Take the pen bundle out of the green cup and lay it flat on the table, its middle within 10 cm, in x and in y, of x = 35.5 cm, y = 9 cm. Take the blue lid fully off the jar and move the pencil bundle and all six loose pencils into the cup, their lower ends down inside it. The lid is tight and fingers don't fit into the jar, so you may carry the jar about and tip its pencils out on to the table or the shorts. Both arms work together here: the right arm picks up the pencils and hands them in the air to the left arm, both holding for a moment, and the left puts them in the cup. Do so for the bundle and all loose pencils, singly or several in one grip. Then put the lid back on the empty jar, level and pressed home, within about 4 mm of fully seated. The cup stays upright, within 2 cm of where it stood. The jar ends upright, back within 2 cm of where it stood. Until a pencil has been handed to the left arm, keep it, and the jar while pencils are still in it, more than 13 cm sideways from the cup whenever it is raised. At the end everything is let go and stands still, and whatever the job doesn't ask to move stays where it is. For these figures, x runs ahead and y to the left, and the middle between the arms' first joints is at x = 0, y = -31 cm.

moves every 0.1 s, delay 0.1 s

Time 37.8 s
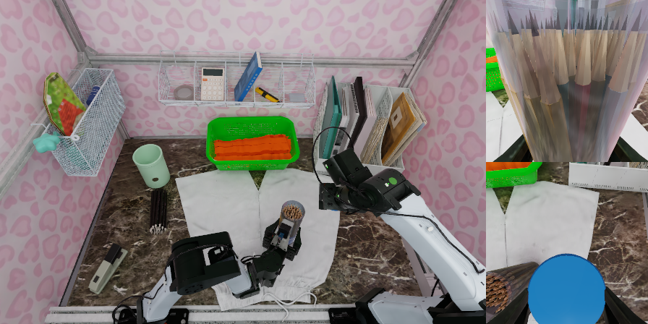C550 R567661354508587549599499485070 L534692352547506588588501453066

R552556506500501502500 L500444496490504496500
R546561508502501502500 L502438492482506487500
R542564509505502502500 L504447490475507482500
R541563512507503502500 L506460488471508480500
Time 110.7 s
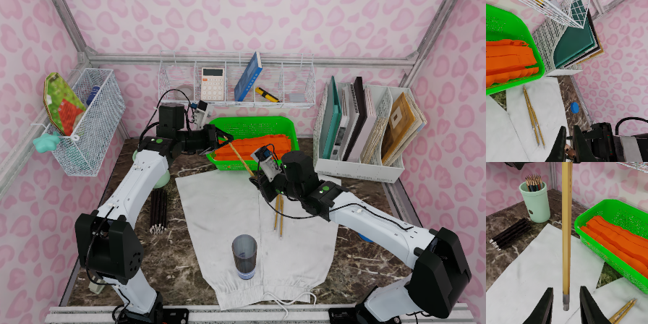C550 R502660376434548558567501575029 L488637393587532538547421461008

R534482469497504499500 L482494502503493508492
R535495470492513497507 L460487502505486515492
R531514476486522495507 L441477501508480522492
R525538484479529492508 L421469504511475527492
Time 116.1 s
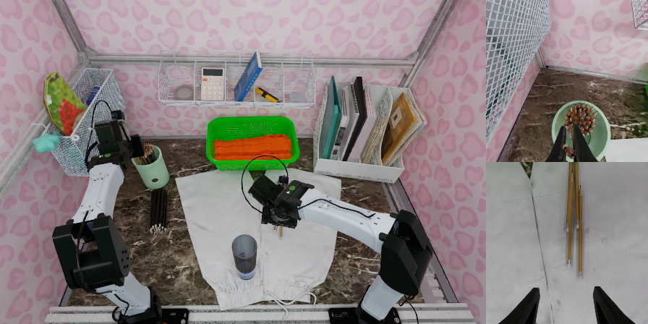C550 R523692357502593536599504484056 L402662410484553583598499519008

R506499498501500496500 L503535504503501500492
R506499499501500496500 L502531504503501500492
R506499498500500496500 L503525504
R507499498500500496500 L503521503
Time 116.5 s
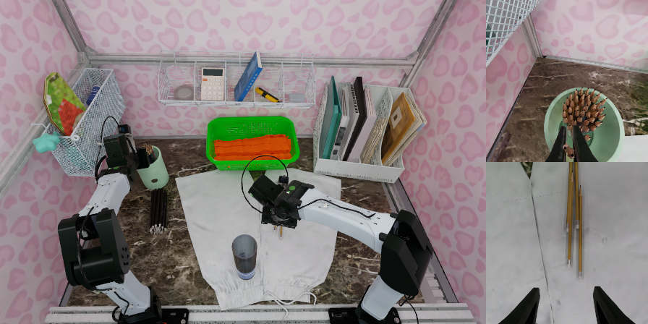C550 R523692357502593536599504484056 L402670411484551585598499519008

R507499498500500496500 L504521500
R506499498500501496500 L504522498497501499492
R506499498500500496500 L504523496495501498514
R506499498500500496500 L505523495495501498511
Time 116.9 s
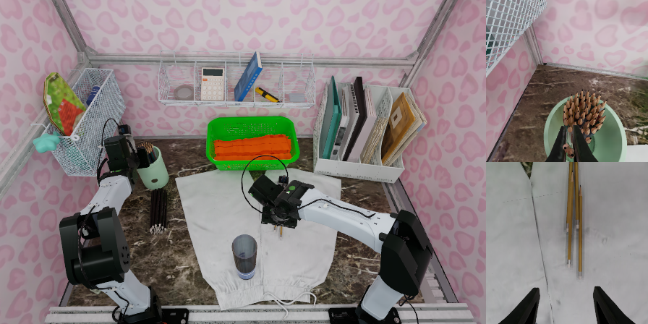C550 R523692357502593536599504484056 L402670412483547587598499519010

R506498499501500496500 L505523495495501498509
R506499498501500496500 L505524495494502498500
R506499498501500496500 L505524494494502498500
R506499498500500496500 L505524494494502498500
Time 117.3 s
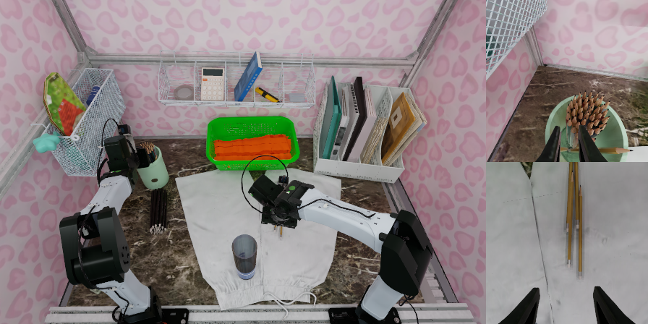C550 R523692357502593536599504484056 L402670412483546587598499519019

R507507500500500496500 L505524494494502498500
R507516502500500496500 L506524494494502498500
R507534507500500496505 L507517491494502497500
R508551510500500495505 L507511487493501497500
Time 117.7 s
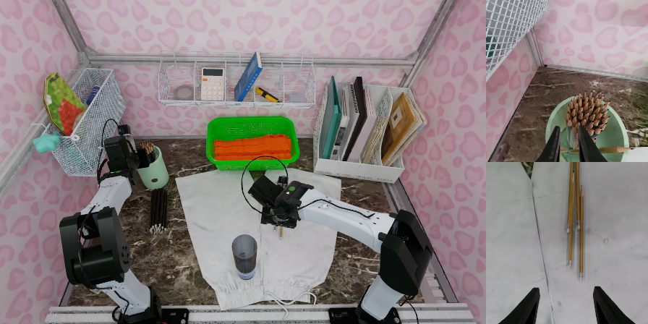C550 R522695358502593537599504485058 L401670412483546587598500519019

R507551511500500496500 L509499482493502497500
R505543512 L510488476493502497500
R502528512 L514472476494504498500
R501521510503499500500 L517456480496505498500
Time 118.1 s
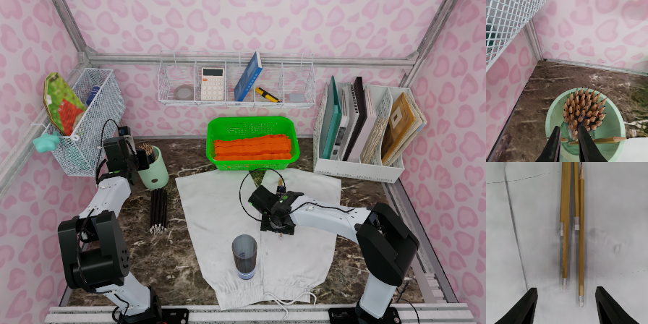C550 R524710360505594535599501484060 L403670407484552584598499519019

R503518507 L519445486498506499500
R505518505 L521444488499507499500
R506513503 L519461488498506499500
R507509501500500497500 L518476489497506498500
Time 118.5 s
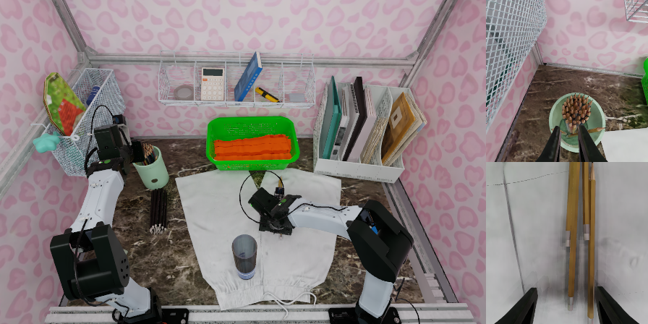C550 R523714362503593537599503485060 L405654406487552584599500516019

R507505499500500497500 L514488490497504498500
R508505498499500497500 L511490492498503499500
R509505497499500496500 L509488494
R509505497499500496500 L509485496502503500500
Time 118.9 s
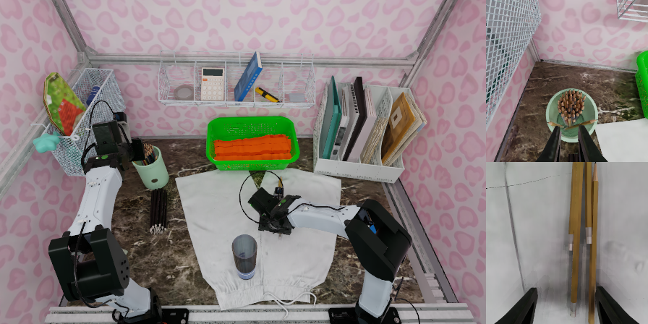C550 R522715363502593538599504485060 L407655404489557582599499514019

R509505497499500496500 L508484497503503500500
R509505497499500496500 L508484498503502500500
R509505497498500496500 L508484498504502499500
R509505496498500496500 L508483498504502499500
R509505497499500496500 L507483498504502499500
R509505497499500496500 L507483498504502499500
R509504497499500496500 L507483498504502500500
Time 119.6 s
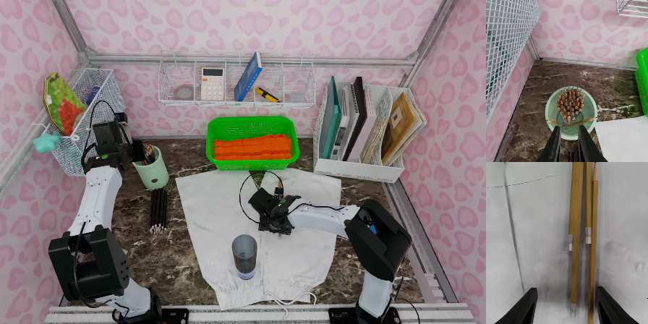C550 R522715363502593537599504485060 L407655404489557581599499514019

R508503498499500496500 L507483498504502500500
R507503498499500496500 L507483498504502500500
R507503498499500496500 L507483498504502500500
R508503498499500496500 L507483498504502500500
R507502498499500497500 L506484498503502500500
R507502498499500497500 L505486498503501500500
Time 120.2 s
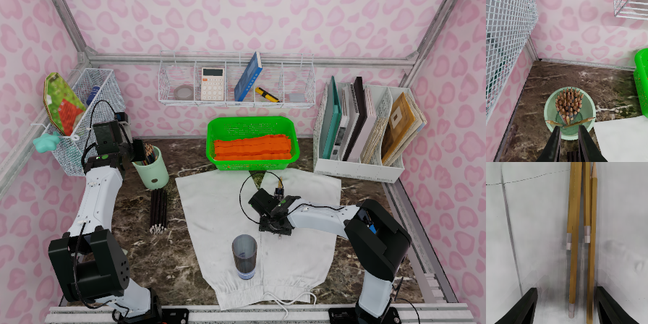C550 R523715363503593537599503485060 L408653403490556582599499513019

R507502498499500497500 L503492499
R507502498499500497500 L502499499
R507502498499500497500
R507502498499500497500
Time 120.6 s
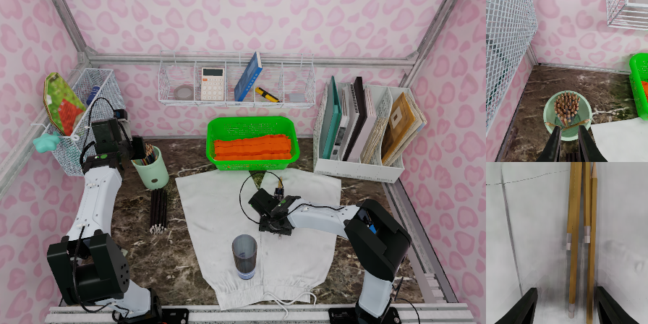C550 R523715363503593537599503485060 L408651403490554583599499512019

R506502498499500497500
R505502498
R505502498
R504502499
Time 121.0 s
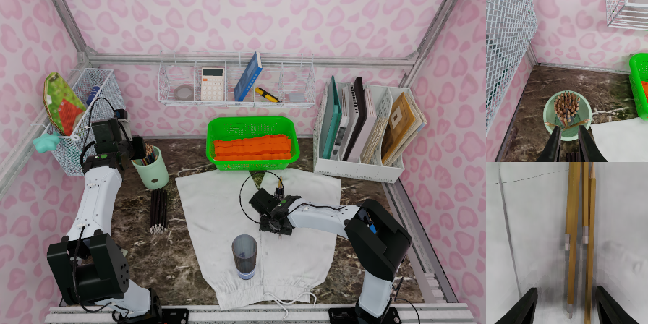C550 R523715363503593537599502485060 L409651403490554583599499512019

R504502499
R504502499 L501509495502500500506
R504504499 L502516490504499500506
R504503499500501498460 L505531482508498501517
R503503499500501498460 L506538479512497501514
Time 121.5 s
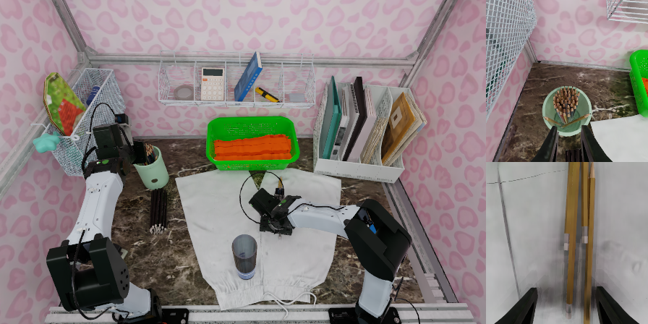C550 R524715363504593537599501485041 L410656399491554584599499512031

R502503499500501499460 L504541483515495502516
R501503499500501499478 L500535490517494502509
R501503498500501499489 L496528500518493503507
R501503498499501499489 L494525505517493503500
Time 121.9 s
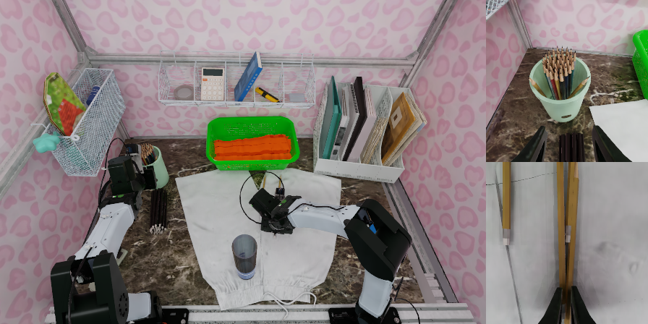C550 R524715363504593537599501485011 L413675391489548587599499513048

R501503498499500499489 L492523510515493503500
R501503498 L491529512513493502500
R501497498 L491535511510493501500
R501491498 L492537509509493501500
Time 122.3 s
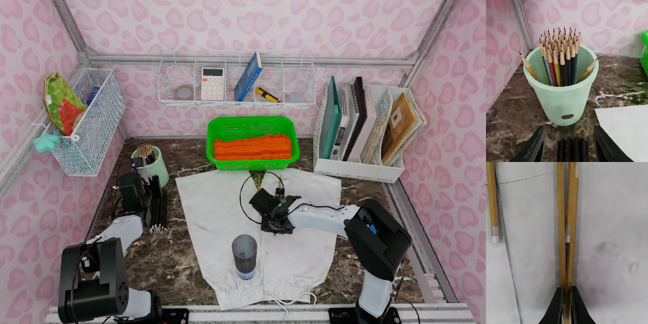C550 R524715363504593537599501485011 L413687393485540590599499517049

R501483498 L492528512509494501500
R501474499 L492520515509494501500
R499471500 L491507517508495501500
R497469502502501502490 L491500518507496501500
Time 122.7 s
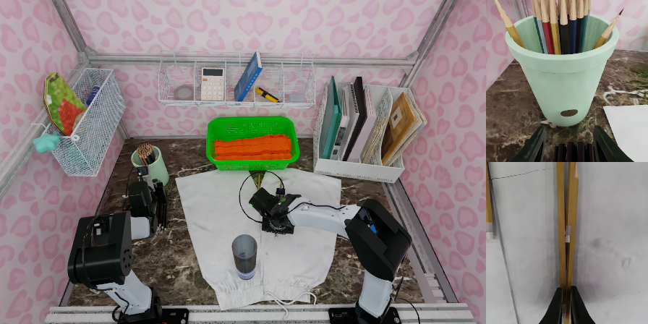C550 R525714362508594534599497485010 L412697396482537591598499520049

R496474503503501503490 L491495517506497501500
R496479503503501503490 L491494516505497501500
R496483503503501503490 L492499512503497500500
R495483504503500503490 L493504509
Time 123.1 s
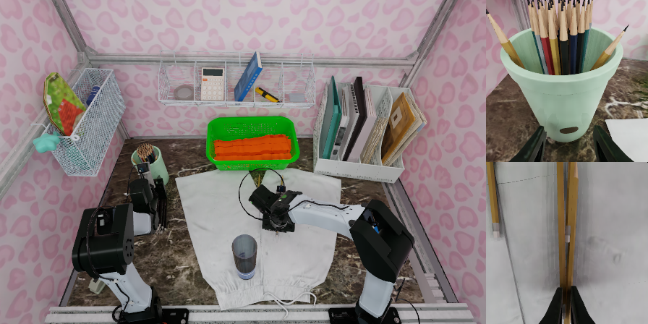C550 R526711361508594534599497485010 L411694401481532593598499520049

R494483505504500504490 L493506509
R494483505504501504490 L493505509
R493483505504501504490 L493505510
R493483505504501504490 L494505510
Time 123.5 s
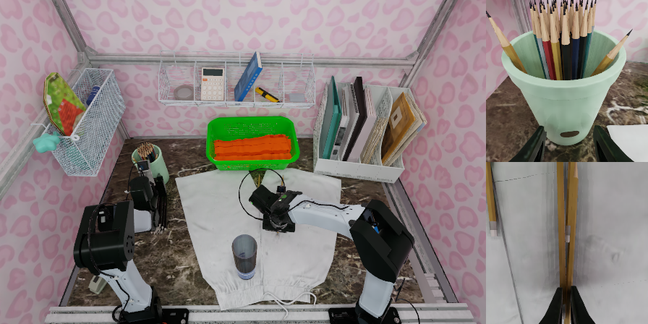C550 R526711361509594533599496485010 L411695403481532593598499521049

R493483506504501504490 L494506510
R493483506504500504490 L494506510
R493483506504500504490 L494507509
R493484505504501504490 L494508509
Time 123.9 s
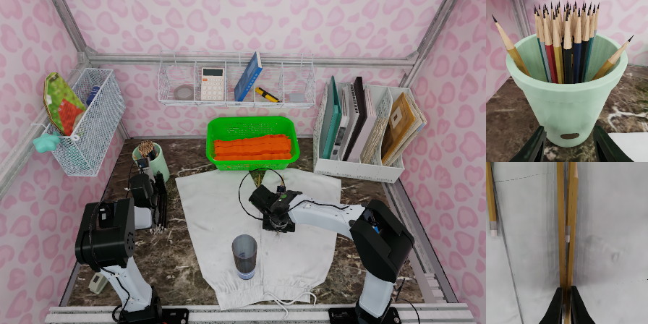C550 R526711361509594533599496485010 L410694406480531593598499521049

R493483505504501504490 L495509506
R493483505504501504490 L495510504
R493483506504500504490 L495510502
R493483506504500504490 L495510502
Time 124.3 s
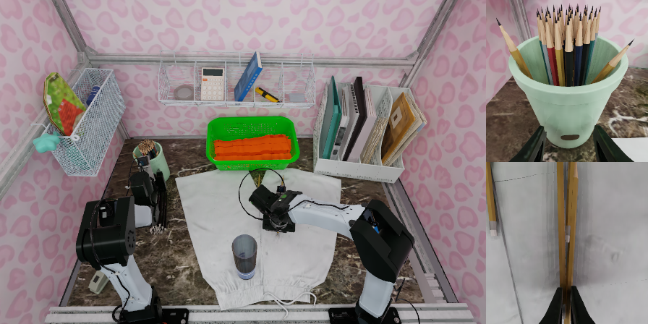C550 R526711361509594533599496485010 L410693407480531593598499521049

R493484506504501505490 L495510502
R493484506504501505490 L495510502
R493484506504501504490 L497509495
R493483506504501504490 L499506487
R493483506504501505491 L502501477
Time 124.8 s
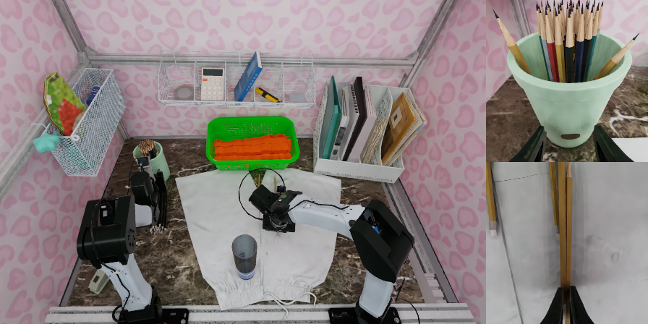C550 R526711361509594533599496485009 L410695407480532593598499521049

R493484505504501504492 L505497467
R493484505504501504492 L507476468499501500500
R494484505504501504492 L509461473498503500500
R494484505504500504492 L510450480495506499500
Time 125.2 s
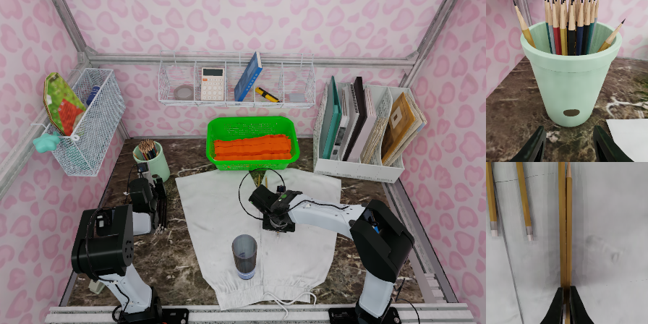C550 R526711361509594533599496485009 L411689399480532593598499521049

R494484505504500504492 L512453483490509499500
R493484505504500504492 L513457487486510499500
R494484505504501504492 L513462486483511499500
R494484505504501504492 L512472483482510499500
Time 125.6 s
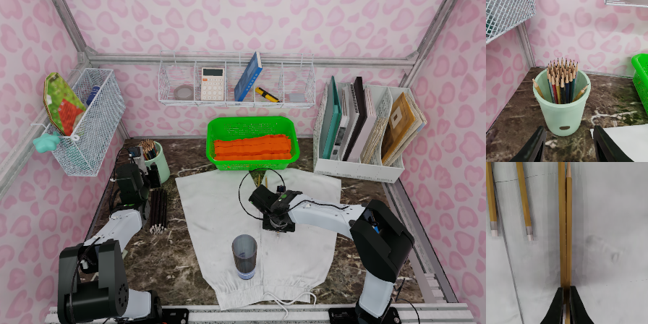C550 R526711361509594533599496485009 L414667397488534593599498514049

R494484505504501504492 L512479482483510499500
R494484505504501504492 L510491483485508499500
R493484505504500504492 L508497485487507499500
R494485505504500504492 L505503488491504500500
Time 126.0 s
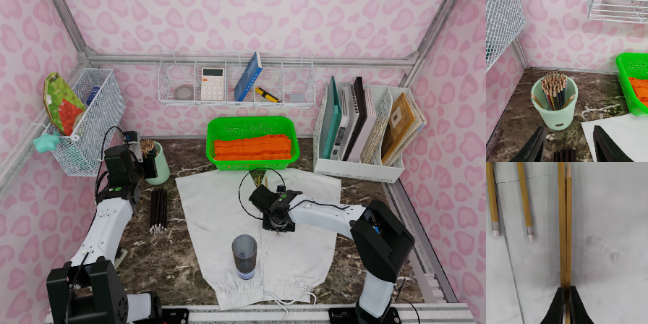C550 R525710361508594534599497485009 L417658395495544590600498506049

R495489504503500503492 L502503490494503501500
R497494502 L501502493497502501500
R497496502 L500498495
R497496502 L500495496
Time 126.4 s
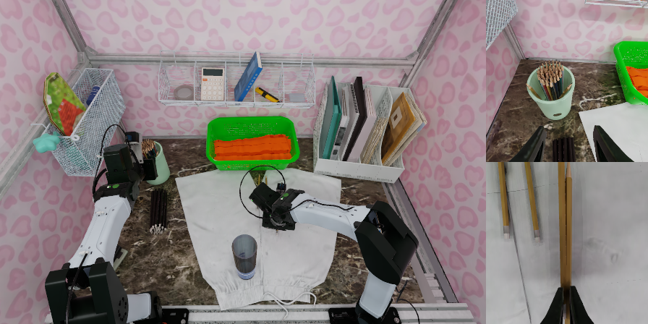C550 R525708362506593536599499485009 L418660393497549587600497505049

R497496502 L499494497
R497496502 L499493497
R497496502 L499493497
R497496502 L499493497
R497496502 L500493497
R498496502 L499493497
R498496501 L499493497
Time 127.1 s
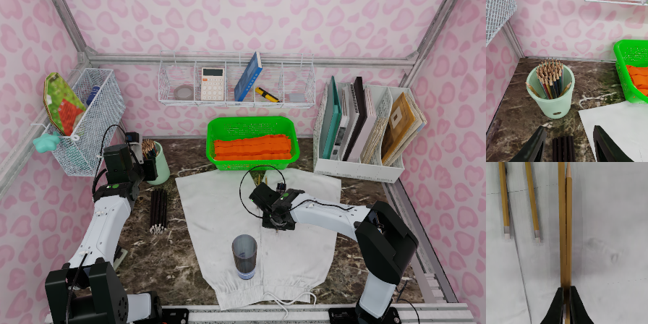C550 R525708362506593536599499485009 L418661393497550587600497505049

R499498500 L499493497
L499493498
L500493497
L500493498
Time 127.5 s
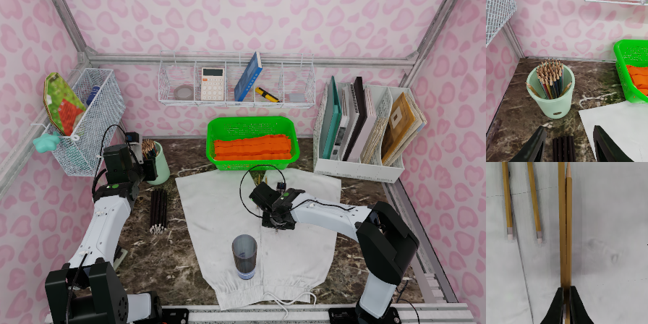C550 R525707362506593536599500485009 L418661393497550587600497505049

L500493498
L500493498
L500493498
L500493498
L500494498
L500495499
L500498500
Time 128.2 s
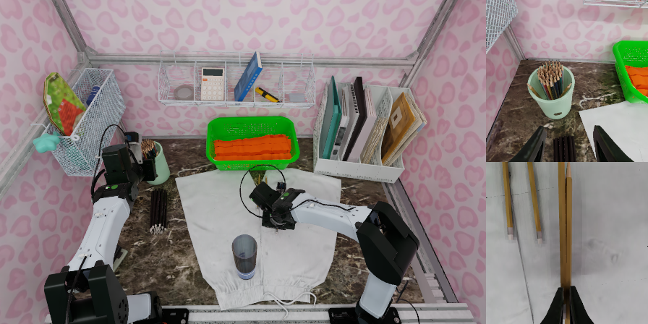C550 R525707362506593536599500485009 L418659392497549587600498504049

hold
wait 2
R499490501 L507496498499502497500
R498481502 L513492496498504495500
R492460507505494502492 L531482491496510488500
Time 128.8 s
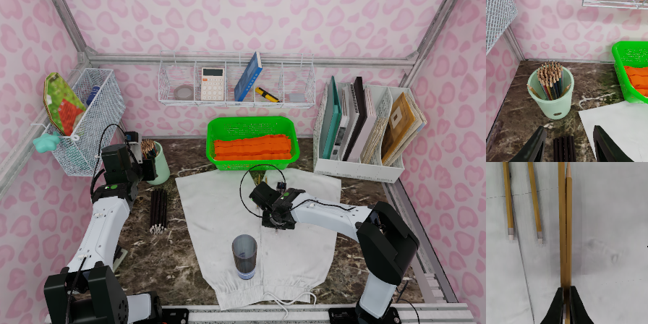C550 R524705363505593537599501485009 L418658392499549587600497503049

R488444510509487503492 L548474486493515482500
R485443511515478504492 L562471482490520476500
R482448511519471504492 L571475479487523473500
R478459512521467503492 L574486478484524471500
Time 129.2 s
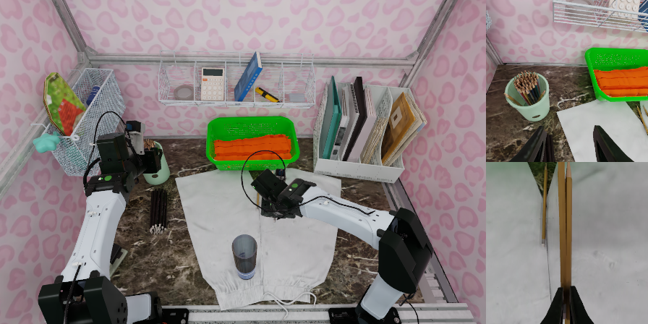C550 R520686367492586550600510499009 L432644389522548585597481486049

R474467513522465503492 L574495479481524470500
R469470514523463504492 L574504484479525470496
R467468515523462506492 L573508487479525470500
R465462516525462508492 L571509489480524470494
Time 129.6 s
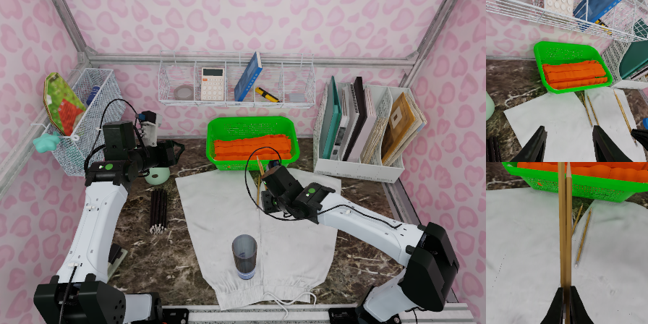C550 R514676370471574561594509533009 L454638385554548569583454467046

R464458517526462509492 L570506490481524470500
R465461514524464509492 L561502493485521474500
R467465511522466508492 L553499496488518477500
R473474506518473507492 L538497498492513482500
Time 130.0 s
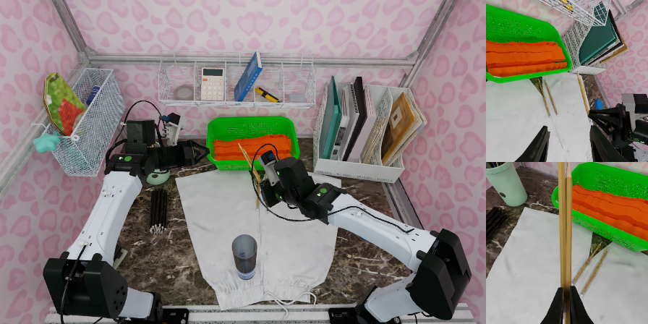C550 R508665375448558563580505560009 L472639382578540548560431460042

R477481503514478506492 L528498499494510486500
R482489499509485504492 L517503501495506491500
R486493499506489503492 L512508501495504495500
R490497499504492502492 L509512502494503497500
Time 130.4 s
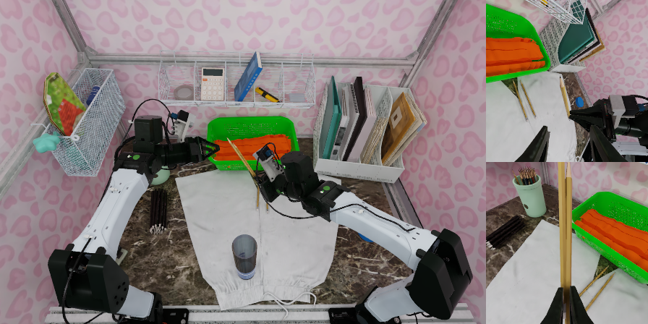C550 R504660376438550560570501571009 L477635381585532543550425457042

R492498500503494502492 L507514502494502498500
R493499500502495502492 L506514502495502498500
R493499501502496502492 L506513502495502499500
R493499501502496503492 L506514502495502499500
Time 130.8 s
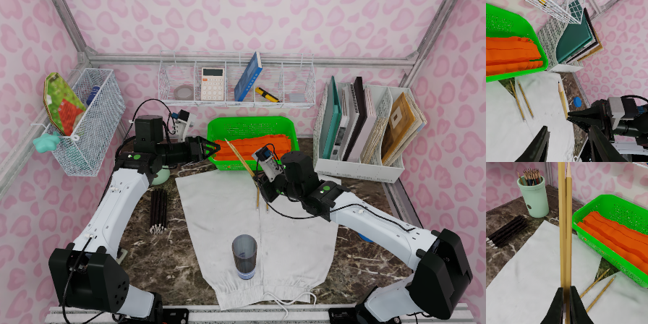C550 R504660376437550560569501572009 L477635381585531542549424457042

R493499501502496503492 L506514502495502499500
R493499501502496502492 L506514502495502499500
R494500500502496502492 L506514502495502499500
R494500500502496502492 L506514502495502499500
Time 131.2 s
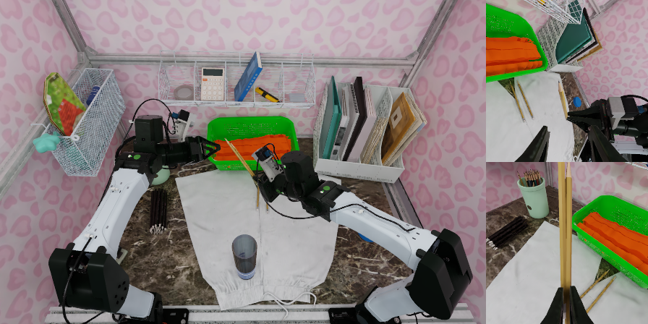C550 R503660376437550560569501572009 L478635381585531542549424457042

R494500500502496502492 L506514502495502499500
R494500501502496502492 L505513502496501499500
R494500500501496502492 L503509501497501500500
R494501500501496502492 L501505500
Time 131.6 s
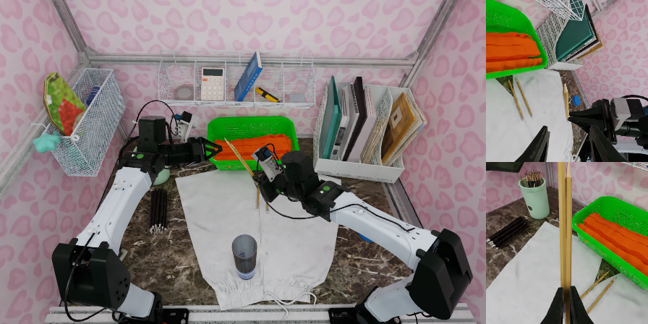C550 R503659376436549560569501573009 L479638382586532540548422459042

R495501501501497502492 L500503500
R496501501501497501492
R496502501
R496503501
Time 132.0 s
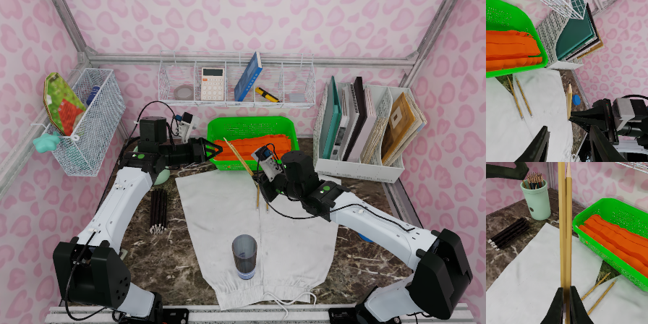C550 R503659376436548559568500573009 L479638382586532539548422459042

R496503501
R496503501
R496503501
R496503501
R497503501
R497504500
R498505500
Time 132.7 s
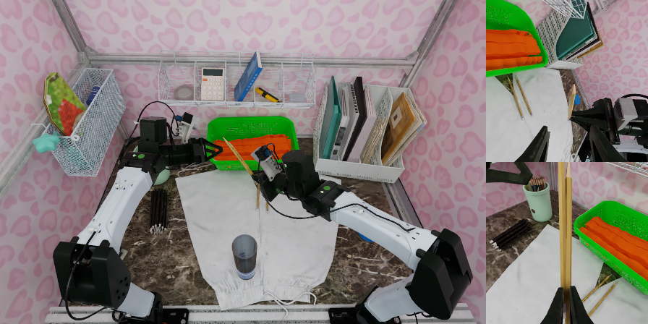C550 R502658376434547559567501574009 L479638382586533539548422460042

R499506500
R499506500
R499506501 L506502503
R499505501 L512504505
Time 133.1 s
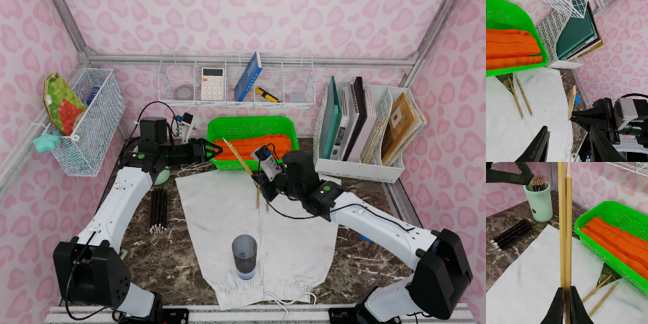C550 R502658376434547559566501575009 L479639382586533539548422460042

R499505501 L520507510
R499505501 L524509514
R499505501 L525510518501496500500
R499505501 L524509520501495500500
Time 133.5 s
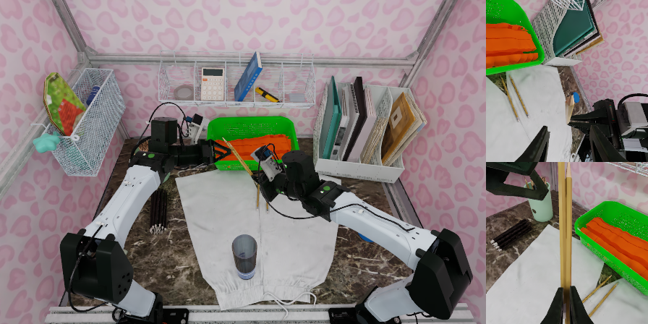C550 R502659376434547558566501575009 L487642383588533535546422458042

R499504501 L519507519501495500500
R500502500 L514505518501495499500
L506500514502494499500
L502495510503495499500
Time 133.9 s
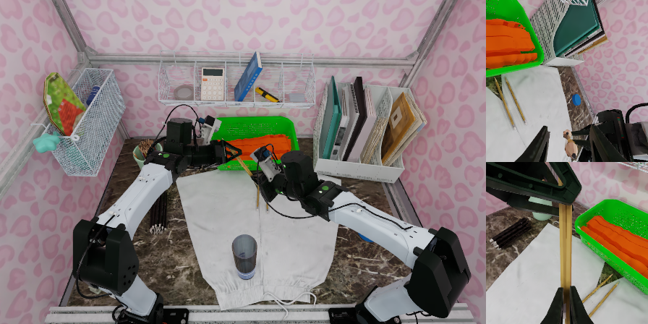C550 R502660376434548558566501575009 L493646386587534535547421460042

L499493508503496499460
L499495506502496500460
L499496505501496500481
L499495505501497499495
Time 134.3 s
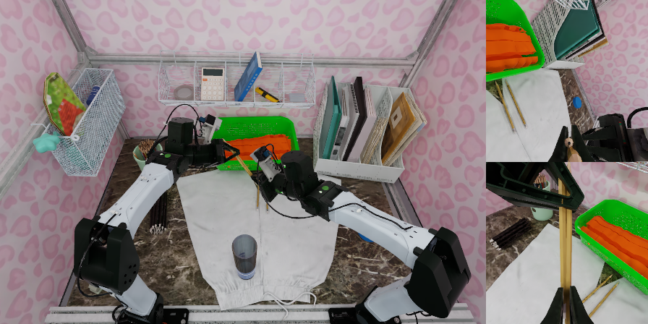C550 R502659376434547558566501575009 L493645387587533536547422459005

L499495505501497499495
L499495505501497499495
L499495505501497499495
L499496505501497499495
L499495505501497500495
L499496504501497500495
L499496504501497500495
L499496504501497500495
R500500499500500500522 L499496504501497500495
R500500499500500500522 L499496504501497500495
R500500499500500500516 L499496503
L500496501
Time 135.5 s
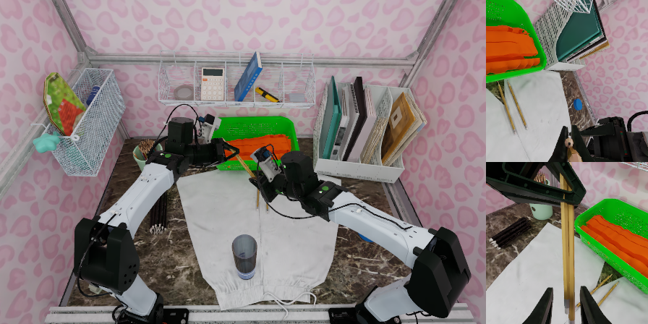C550 R502660376434548558566501575029 L493645388586534539549422461005

R499497500 L501496499
R499497500 L501496499
R506493494 L501496498
R513488489 L501496498
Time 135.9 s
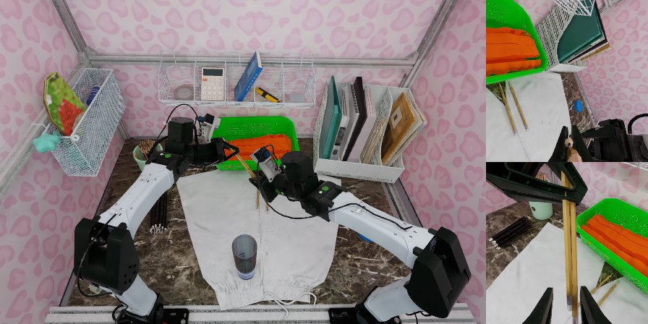C550 R502660376434548558566501575029 L493645389585534540549422462005

R524486481497504499500 L493493498503499502495
R532484477494508498500 L485491499503496505495
R527504488487518495510 L464484499505489513495
R519528501480526492510 L446475499508483520495
